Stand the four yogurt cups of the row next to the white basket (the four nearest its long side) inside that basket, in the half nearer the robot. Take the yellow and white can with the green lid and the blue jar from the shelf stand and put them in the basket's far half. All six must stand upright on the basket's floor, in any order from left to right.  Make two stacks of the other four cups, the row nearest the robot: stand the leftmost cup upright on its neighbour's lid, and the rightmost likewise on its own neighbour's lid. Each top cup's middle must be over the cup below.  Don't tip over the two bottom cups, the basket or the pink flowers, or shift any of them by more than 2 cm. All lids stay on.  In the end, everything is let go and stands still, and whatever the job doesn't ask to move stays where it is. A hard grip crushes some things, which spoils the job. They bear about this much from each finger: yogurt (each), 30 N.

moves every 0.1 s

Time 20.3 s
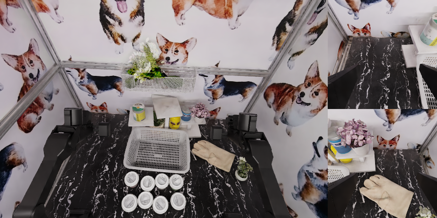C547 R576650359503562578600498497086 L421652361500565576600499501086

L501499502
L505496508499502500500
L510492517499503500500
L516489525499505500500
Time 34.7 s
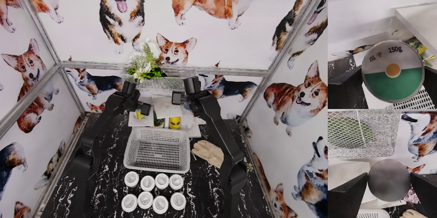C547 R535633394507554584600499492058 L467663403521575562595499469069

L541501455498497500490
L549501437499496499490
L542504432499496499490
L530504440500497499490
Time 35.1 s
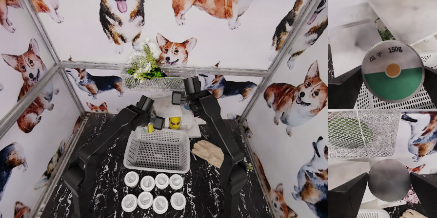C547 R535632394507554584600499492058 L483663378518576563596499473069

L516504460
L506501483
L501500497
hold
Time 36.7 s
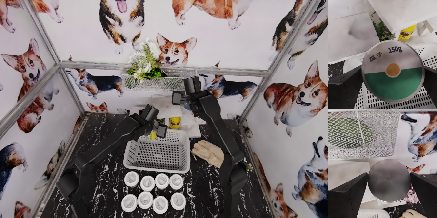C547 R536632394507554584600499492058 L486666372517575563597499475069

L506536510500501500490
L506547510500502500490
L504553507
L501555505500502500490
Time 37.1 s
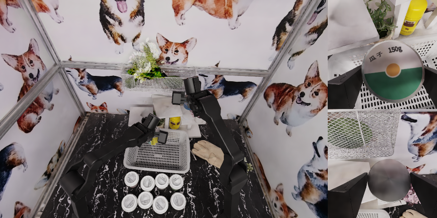C547 R536632394507554584600499492058 L488685375519575563596499473069

L499553502
L497548499500502500490
L496540496
L496532495500502500490
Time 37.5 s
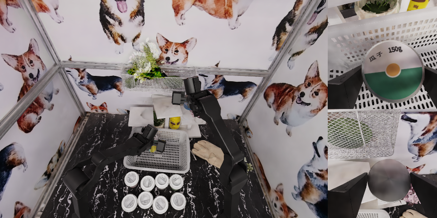C547 R536632394507554584600499492058 L486703374520575562596499471069

L497519497
L499507499
hold
hold
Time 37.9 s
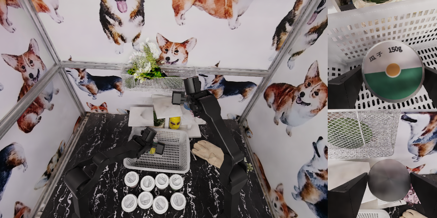C547 R536632394507554584600499492058 L485706373521575563595499470069

hold
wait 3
L500500500500500500515
L499500500500500500515
L500500500500500500511
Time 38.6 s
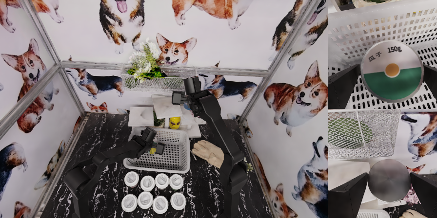C547 R536632394507554584600499492058 L485706373521575563595499470085

hold
hold
hold
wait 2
L500494501
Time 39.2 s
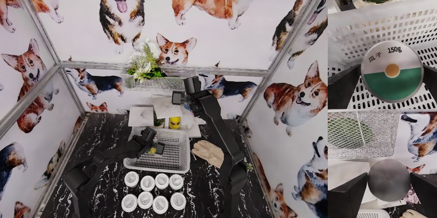C547 R536632394507554584600499492058 L485706373521575563595498470082

L500489499
L500484500
L499484500
L500485500
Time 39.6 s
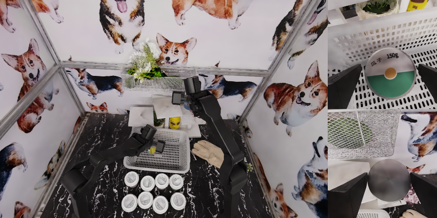C547 R536632394507554584600499492058 L486701373521575563595498470082

L500484499
L500484499
L500491499
L499497500
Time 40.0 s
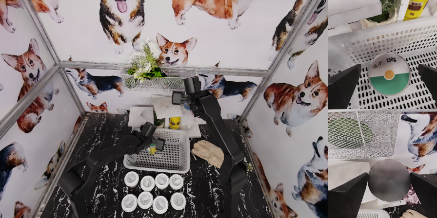C547 R536632394507554584600499492058 L485696373521575563595498470082

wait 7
L499499499500500501500
L493496493498501502500
L484492485495502503500
L475489476493503505500
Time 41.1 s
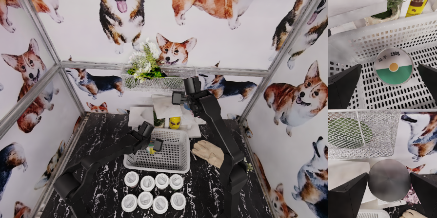C547 R536632394507554584600499492058 L481693369520578559595500468082

L469488468491503506500
L464487459489504507500
L460487452487504507500
L458487447487504506500
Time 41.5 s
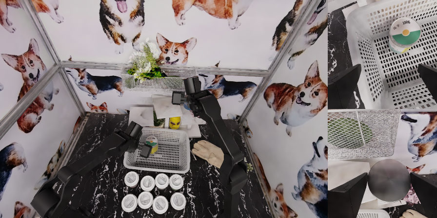C547 R536632394507554584600499492058 L466687354515587546593504463082

L459488442487505506500
L461490438486505505500
L464492438486504504500
L468493441488504503500
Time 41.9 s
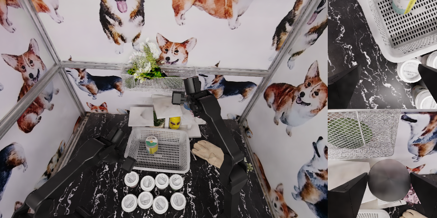C547 R536632394507554584600499492058 L450681330511595529590502457082

L473496446489503502500
L479497454491503502500
L485498465493502501500
L491499479496501501500
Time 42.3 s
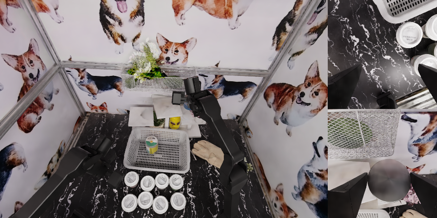C547 R536632394507554584600499492058 L442680314510598518589500454082

L496500492
L499501498
hold
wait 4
R492504496499496499490
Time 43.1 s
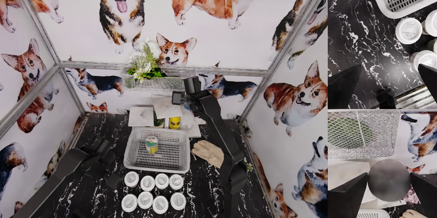C547 R535633394507554584600499493058 L441680313510598517589499453082

R476513485494485497490
R454526470488472495490
R443533456485464494490
R444533447485462495490
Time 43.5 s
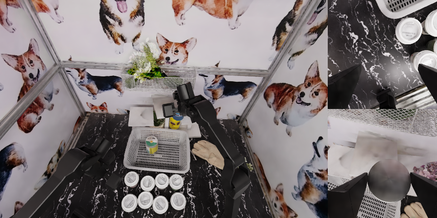C547 R518642382480567571595496531058 L441680313510598517589499453082

R455526449488467497490
R472516465492478498490
R489507485497491499490
R498501496
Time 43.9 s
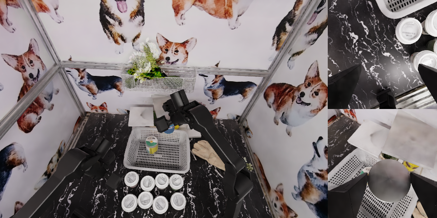C547 R507648370464574557584499555058 L441680313510598517589499453082

R500502500
hold
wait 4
R499503501
R498509505
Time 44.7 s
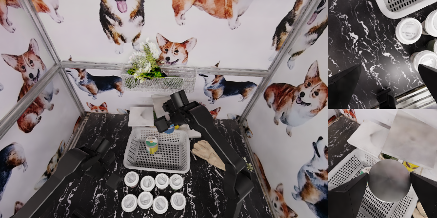C547 R507649371464574557584498554058 L441680313510598517589499453082

R495520509499499500490
R493531511499498500490
R492539512500498500490
R493548512500497500490
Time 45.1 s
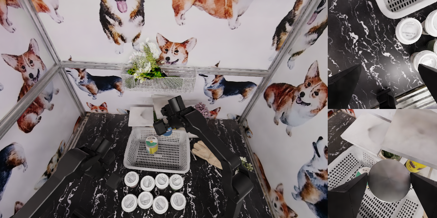C547 R505660374463574556583499555058 L441680313510598517589499453082

R496553510500497500490
R497556506500497500490
R500556502500497499490
R503555498500497500490
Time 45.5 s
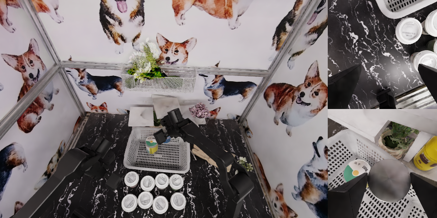C547 R505684376461574555581499559058 L441680313510598517589499453082

R505552494500497500490
R507545492
R506536491500498500490
R505527492
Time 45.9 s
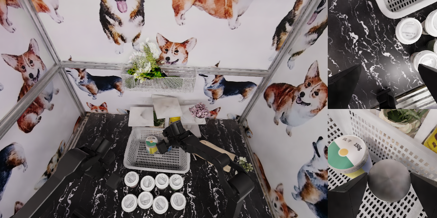C547 R507701373459574553579499561058 L441680313510598517589499453082

R504516495500498500490
R502507498
R500502499
hold
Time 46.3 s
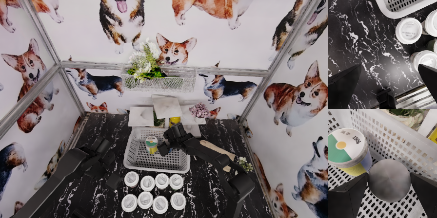C547 R508703372458573553578499562058 L441680313510598517589499453082

hold
hold
hold
hold
R501502499
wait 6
R500501499500500500522
R500500500500500500522
R499500500500500500516
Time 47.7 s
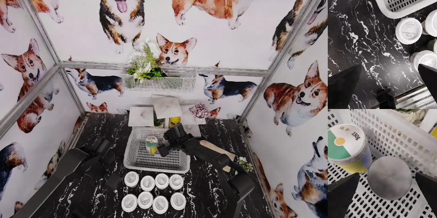C547 R508704372459574553578499562080 L441680313510598517589499453082

R499497502
R499497501
hold
hold
R500494500
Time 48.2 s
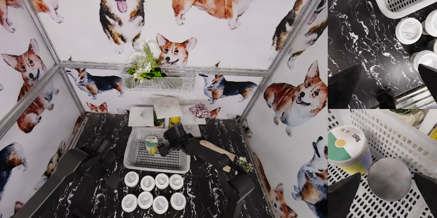C547 R508703372459574553578499562078 L441680313510598517589499453082

R500488500
R500484500
R501485500
R500484500
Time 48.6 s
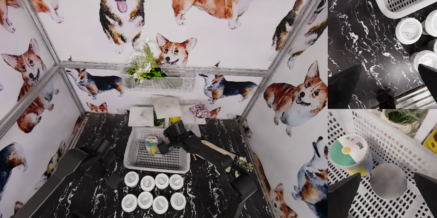C547 R508698372459574553578499562078 L441680313510598517589499453082

R500490500
R500496500
hold
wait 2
R500501493498500499500
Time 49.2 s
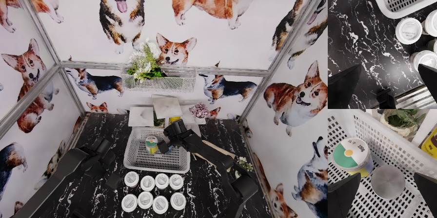C547 R508696372459574553578499562078 L441680313510598517589499454082

R499498473495500499500
R501497446491501497500
R506496426488502494500
R515498414487501492500
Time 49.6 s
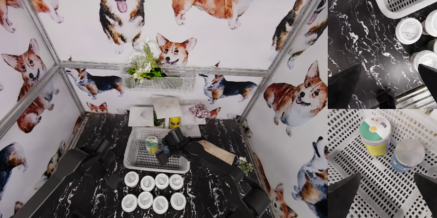C547 R508694349463582543578502562078 L441680313510598517589499454082

R525501411488501491500
R533504417489502490500
R536505431492502490500
R532505449494501492500
